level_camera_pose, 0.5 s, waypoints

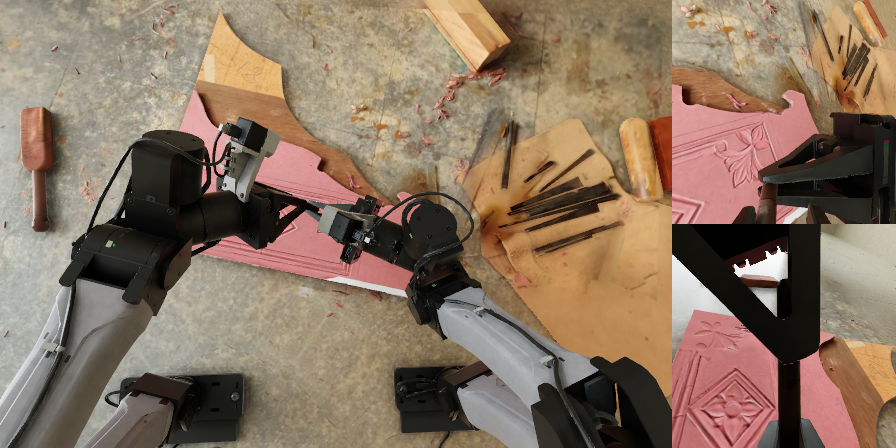R 4 558 145, -88 19 43, 36 -31 88, 11. L -30 513 143, 74 58 33, 66 -57 -48, 29. Camera 702, 6 97 21, 100 -6 0
R501639286412519543536469588011 L493628286574558533566443452029

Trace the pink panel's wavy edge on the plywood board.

R501640286412519543536469588000 L492630287573560533568444453027
